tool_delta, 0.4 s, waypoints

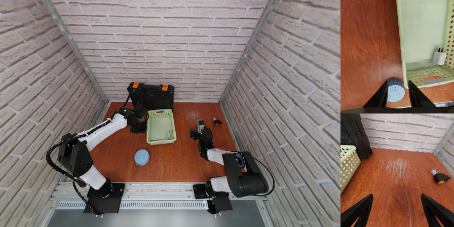R 212 703 423, -2 41 91, 100 -7 5, 91. L -187 667 377, 9 98 20, 99 -10 2, 40. Camera 800, 1 78 63, 100 -1 0

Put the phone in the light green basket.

R500500500 L582373524506499493500
